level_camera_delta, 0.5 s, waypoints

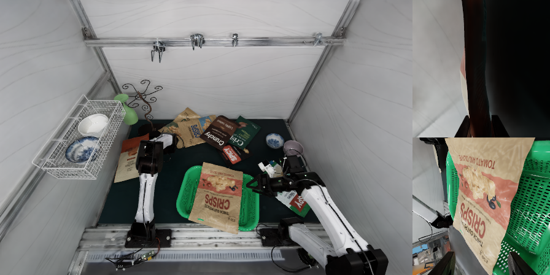R 202 701 297, -78 61 13, 61 79 -2, 52. L -369 826 559, -95 30 1, 30 95 -8, 18. Camera 885, 0 77 64, 100 0 0

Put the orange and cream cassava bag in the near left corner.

R500500500499500499501 L519433512509500510498
